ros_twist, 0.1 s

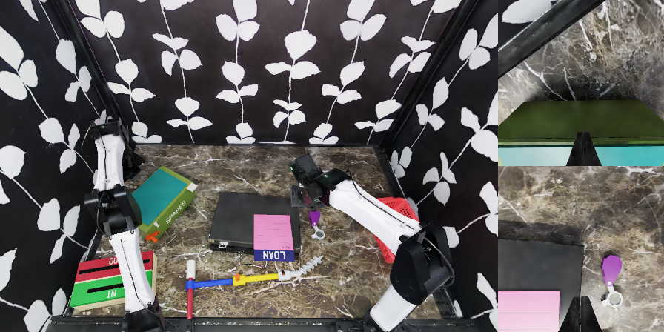R 359 -133 152, 43 0 -90, -2 -100 -1, 0. L 458 460 123, 5 8 -100, 85 -53 0, 0. Camera -114 51 893, 64 -1 -77, 0 -100 1

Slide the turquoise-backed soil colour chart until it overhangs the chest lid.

right_twist: {linear: {x: 0.000, y: 0.000, z: 0.000}, angular: {x: 0.00, y: 0.00, z: 0.00}}
right_gripper: {position: 0.000}
left_twist: {linear: {x: -0.026, y: -0.021, z: -0.039}, angular: {x: -0.03, y: 0.05, z: 0.04}}
left_gripper: {position: 0.000}
